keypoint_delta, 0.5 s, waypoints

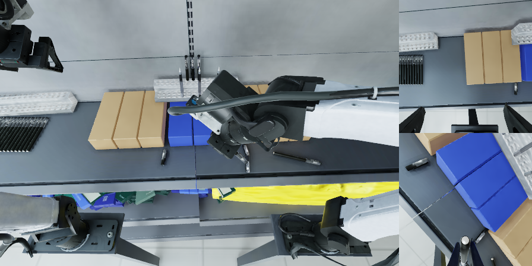R 52 411 292, -21 85 49, 57 -30 76, 10. L -352 254 364, -1 89 46, 100 2 -2, 92. Camera 557, 0 80 59, 100 0 0

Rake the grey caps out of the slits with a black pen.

R441529532557524446534533437 L500500500
